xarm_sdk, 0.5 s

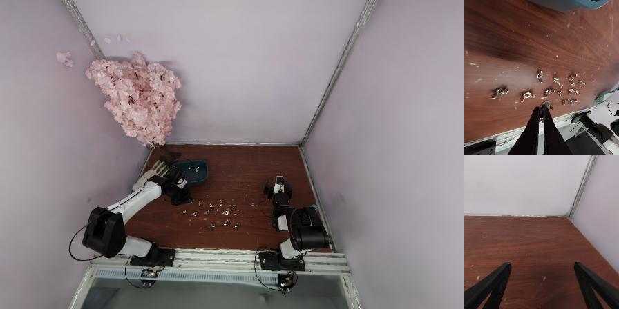R 363 -318 111, 97 -13 -22, -12 -99 7, 93. L 254 159 102, 6 -41 -91, 30 -86 41, 7. Camera -101 -86 930, 63 3 -77, 3 -100 -1
right.set_servo_cartesian([362.7, -318.0, 110.8, 161.8, -76.3, 10.8])
right.set_gripper_position(845)
left.set_servo_cartesian([254.0, 158.7, 102.1, 155.6, 4.0, 17.3])
left.set_gripper_position(66)

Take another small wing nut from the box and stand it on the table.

right.set_servo_cartesian([362.7, -317.8, 110.8, 161.7, -76.4, 11.0])
left.set_servo_cartesian([209.0, 131.5, 80.8, 135.8, 2.5, 8.0])
left.set_gripper_position(0)
